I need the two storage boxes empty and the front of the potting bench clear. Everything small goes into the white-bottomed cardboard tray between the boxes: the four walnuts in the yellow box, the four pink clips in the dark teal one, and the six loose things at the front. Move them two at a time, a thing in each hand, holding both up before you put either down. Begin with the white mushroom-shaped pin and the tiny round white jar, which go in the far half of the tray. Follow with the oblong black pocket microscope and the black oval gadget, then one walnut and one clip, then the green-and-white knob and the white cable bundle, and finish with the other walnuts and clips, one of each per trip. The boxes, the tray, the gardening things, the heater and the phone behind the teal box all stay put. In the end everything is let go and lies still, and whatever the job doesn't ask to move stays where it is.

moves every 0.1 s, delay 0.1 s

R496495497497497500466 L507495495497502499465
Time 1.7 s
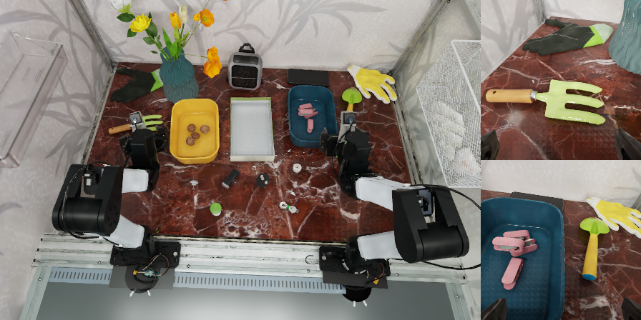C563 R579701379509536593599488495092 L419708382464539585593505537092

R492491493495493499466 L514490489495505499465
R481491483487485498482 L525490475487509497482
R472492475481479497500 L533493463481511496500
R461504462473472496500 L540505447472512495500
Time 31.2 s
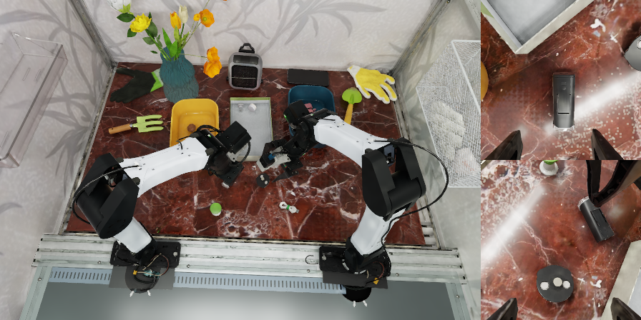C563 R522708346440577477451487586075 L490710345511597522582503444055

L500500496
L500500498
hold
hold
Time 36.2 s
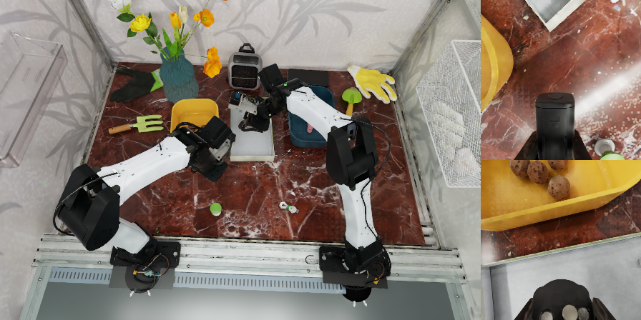C563 R503707390441580511521502598045 L480708344512597520580503440024

R488500525500509502490
R487496520502504503490
R491494514503502503490
R494493509503501502490
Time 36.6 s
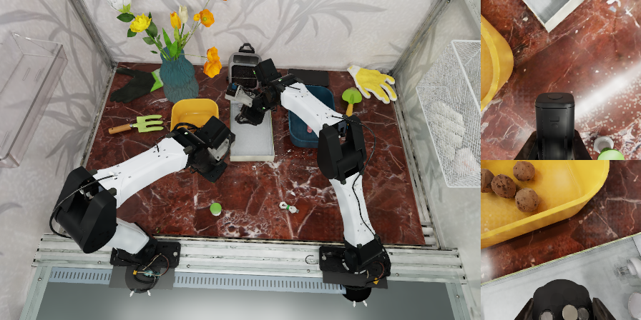C563 R500708397442580515530503595045 L480707344513597520579502439024

R495494506502500502490
R495494506503500502490
R495494506503500502490
R495495506503500502490
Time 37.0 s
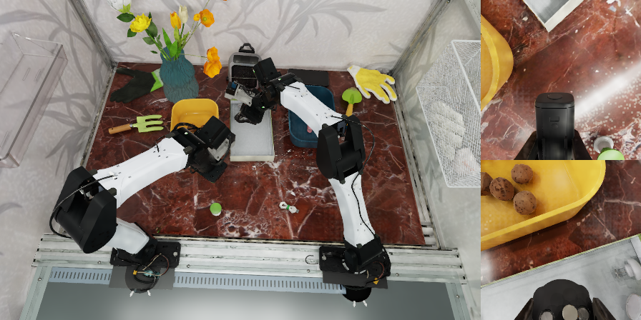C563 R500708398442580515530504595045 L480707344513597520579502439024

R495495506503500502490
R496496505503500502490
R497497504
R498499502
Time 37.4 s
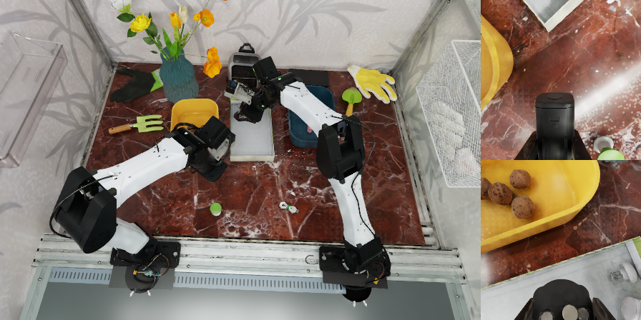C563 R499707399441579517530502595045 L480707344513597520579502439024

hold
hold
hold
hold
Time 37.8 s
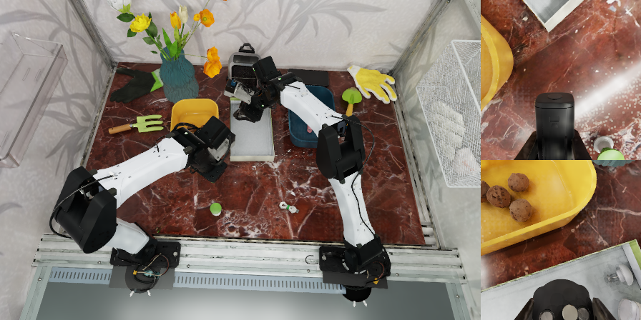C563 R499707399441578518530501595045 L480707344513597520579502439024

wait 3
R499508501
R497516503501500501490
R497527504
R498536503502500501490
R499537500500500500490
R500533499
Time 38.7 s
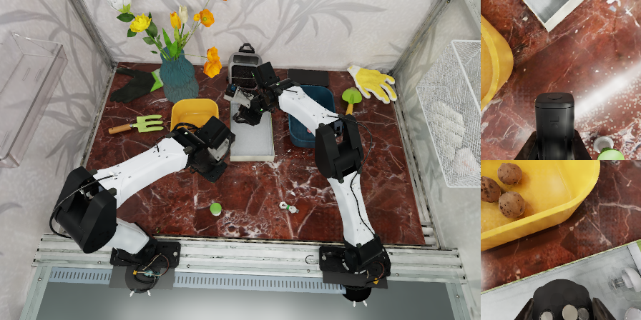C563 R498714400440578519530501595045 L480707344513597520579502439024

R500522499500500500490
R501516497499500500490
R500509497499500500514
R501507497499500500511
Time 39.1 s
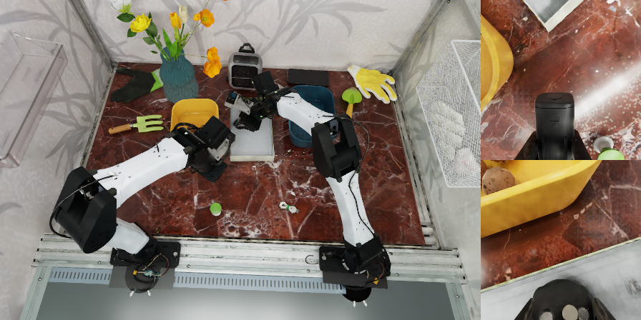C563 R499721400440578518531501595045 L480707344513597520579502439024

R501506497499500499510
R501506496
R501506496
R501506496
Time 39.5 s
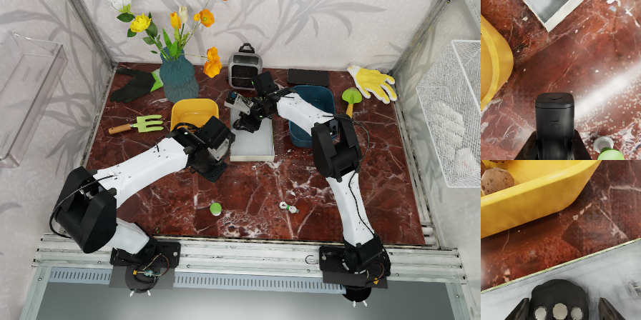C563 R498721400440578519531501595055 L480707344513597520579502439024

R502496497
R502484498
R505467497497502498500 L506499504500495500490
R507450498496504497500 L512498507500490500490
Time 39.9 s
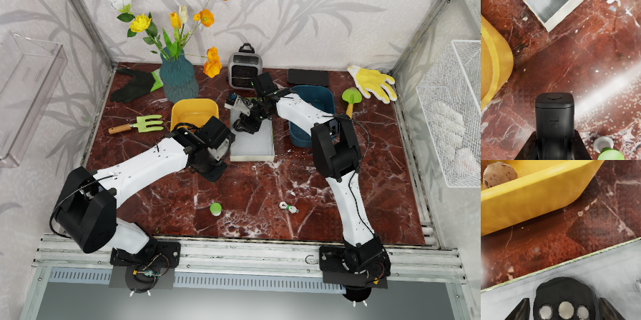C563 R499721399441579517531503595055 L480707344513597520579502439024

R520434503495520494500 L516496517500479501490
R535427505493536492500 L519494527501469502490
R557440503492547491500 L518492538502459503490
R570449506495550492500 L516492542503452504490
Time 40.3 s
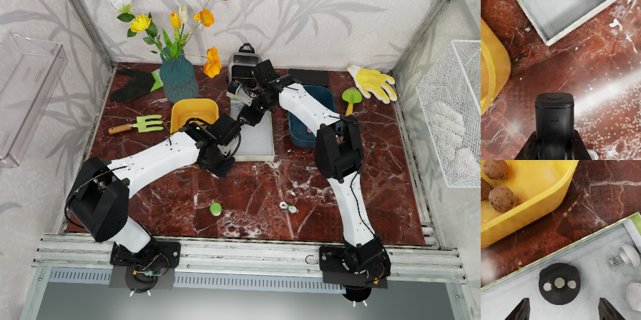C563 R502709399449584521548507588055 L486707348509597520589501454024

R582468501494551492500 L513493543502450504490
R592485500492551491500 L511494543502450504490
R593495498490551490486 L513498546502454503490
R589494496491549490486 L515501548503457502490
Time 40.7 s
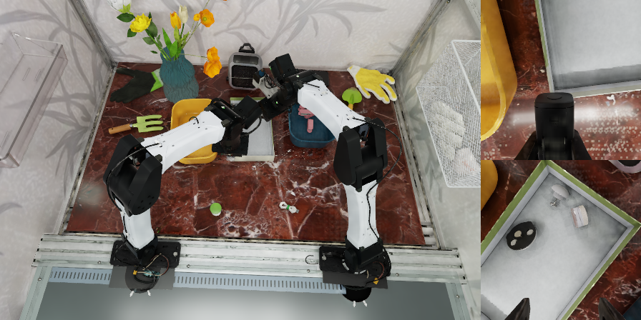C563 R523703398470590531583509555052 L495705363498597523600502497024

R580491495493544491492 L515517542504469500490
R573488494495541492500 L512530535504480499490
R564487496496535493500 L503540520502489500490
R557489496497531494500 L501542514502495500490
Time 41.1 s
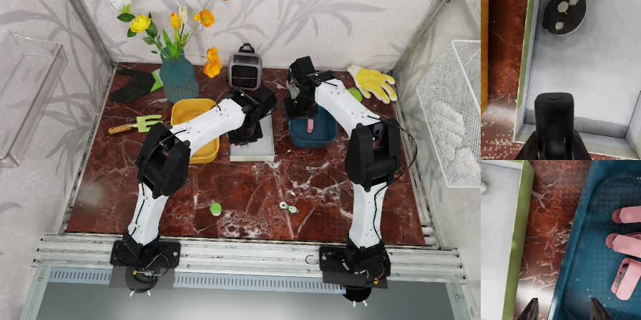C563 R545707397491595529599505515042 L503711375494597523597500523024

R548490496498525495500 L498537508502497501490
R541492497499521495500 L495534504500498502490
R530492497499514497500 L495527503500498503490
R522492498500509498500 L493522501499498504490
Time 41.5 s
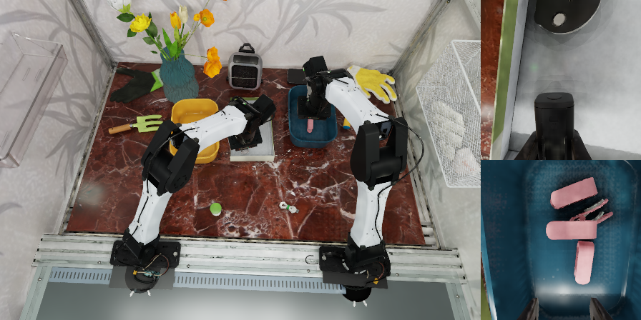C563 R558708397501597526599502490042 L503722376494597523597500525024

R515491498500505498500 L493516501499498503514
R512491497500503498500 L494512501499498503511
R511491497500502498500 L494509502500498503509
R510491498501502498500 L494509501499498503500
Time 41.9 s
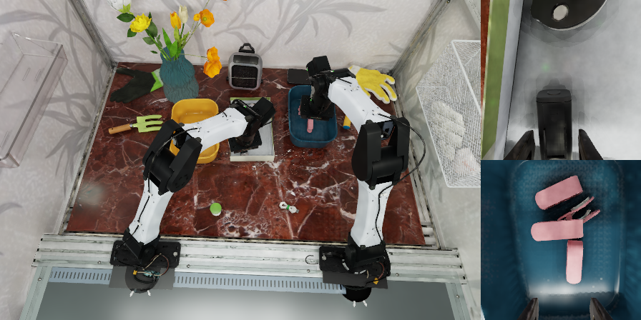C563 R559708397501597525599502487042 L502723375494597523597500525035

R510491498501502498500 L493509501499498503500
R509491499501502498500 L493509501499498503500
R507491499 L494501501499498503500
R504491500 L495492500500499503500
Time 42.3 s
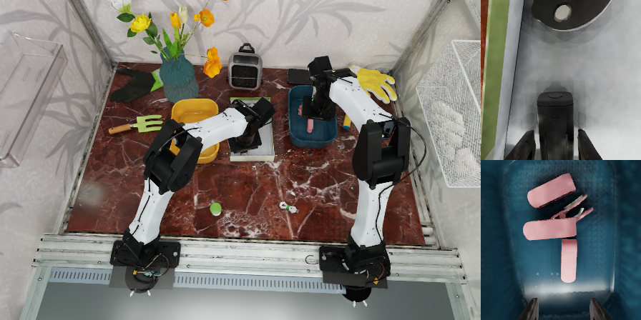C563 R561708397502597524599501486042 L502724376493597522597501526034

R501491501 L496474498499501502500
R500493501 L497458497498503502500
R500496501 L501447500500518500500
L503442501502533498500
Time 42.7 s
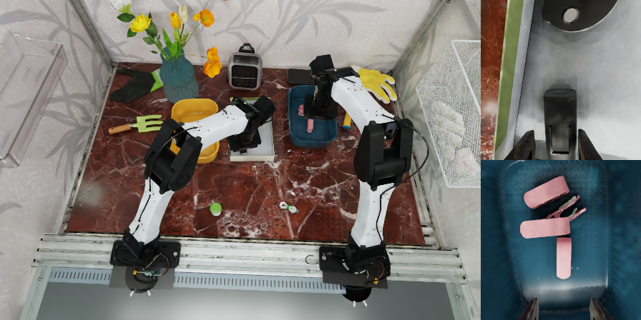C563 R562706396503597525599500485042 L501721376491597520597504525034

L495444499504546496500
L490441501506553493500
L479453501507554493500
L474467503508555493500
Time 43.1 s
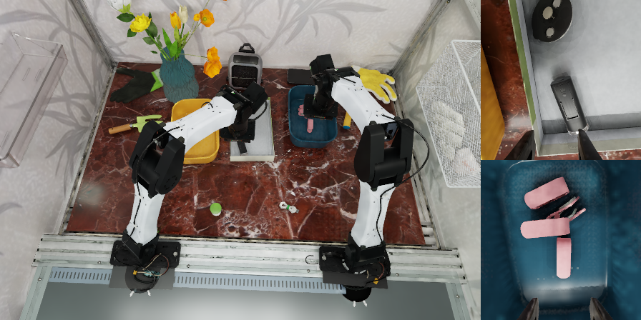C563 R562705396503597525599500485042 L497709376501598522599502488034

L471481504507555494500
L471486505506555495500
L473485511507554494500
L475483514508553493500
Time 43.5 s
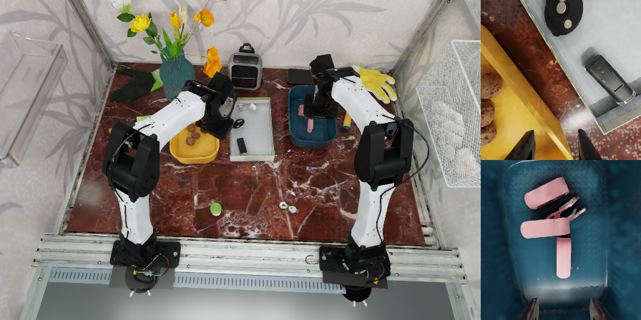C563 R562705396503597525599500485042 L482707378513597519585499447034

L479484516508549492522
L482486517507545493522
L489491519507539493512
L492498517505534494500
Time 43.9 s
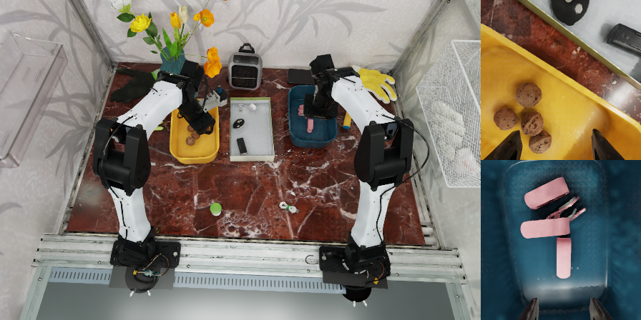C563 R562705396503597525599500485042 L471705385523596516558499419056

L495501512503528495500
L497499511503523495500
L499495511503516496500
L500493511503510497500
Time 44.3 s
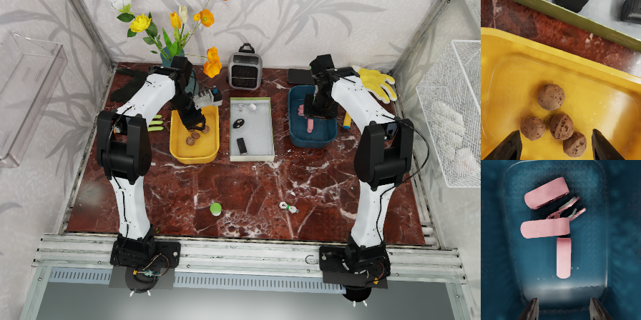C563 R562705396503597525599500485042 L465709391527596512539500408056

L503492507502507497500
L505492503502505496500
L506492501501504496500
L506492501501504496500
